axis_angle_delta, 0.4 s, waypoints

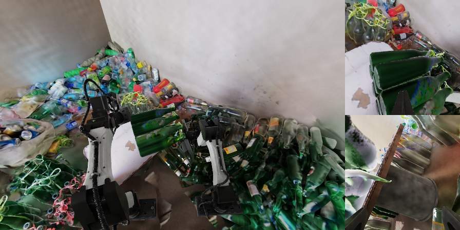R 450 -17 -47, 25 97 -8, 45 -18 -87, 93. L 364 217 273, 74 -29 -60, 0 -90 43, 0. Camera -110 31 827, 64 -4 -77, -5 -100 1

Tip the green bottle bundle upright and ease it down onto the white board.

right position: 0.7 0.2 2.9; rotation: 0.19 -0.95 -0.25 2.6; gripper: 9.4
left position: 0.7 -0.8 1.4; rotation: -0.60 -0.78 -0.17 10.0
